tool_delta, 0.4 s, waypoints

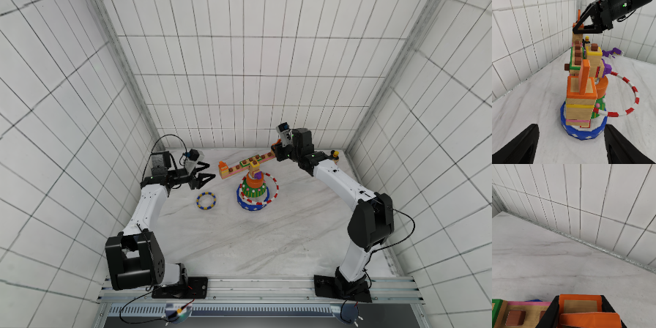R 136 622 631, -43 47 77, 88 4 47, 31. L -141 616 487, 84 29 46, 48 -2 -88, 56. Camera 893, 0 76 65, 100 0 0

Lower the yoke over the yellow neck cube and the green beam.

R500500500500500500469 L511507506499504504499
